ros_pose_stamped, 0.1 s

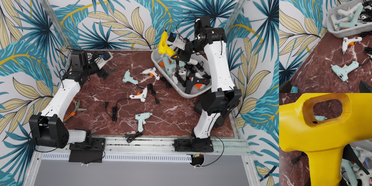R 389 -167 332, 31 58 -75, 94 -32 14, 33. L 380 172 281, 67 -62 -41, -74 -54 -40, 91. Camera -167 -9 928, 49 2 -87, 2 -100 -2
right_pose: {position: {x: 0.3894, y: -0.1672, z: 0.3318}, orientation: {x: -0.746, y: -0.566, z: -0.319, w: 0.145}}
right_gripper: {position: 0.0332}
left_pose: {position: {x: 0.3801, y: 0.1722, z: 0.2815}, orientation: {x: 0.694, y: -0.472, z: 0.538, w: 0.078}}
left_gripper: {position: 0.0911}

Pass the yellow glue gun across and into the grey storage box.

right_pose: {position: {x: 0.3852, y: -0.1848, z: 0.2981}, orientation: {x: -0.796, y: -0.540, z: -0.239, w: 0.136}}
right_gripper: {position: 0.0000}
left_pose: {position: {x: 0.3549, y: 0.2087, z: 0.2784}, orientation: {x: 0.808, y: -0.353, z: 0.462, w: 0.095}}
left_gripper: {position: 0.0924}
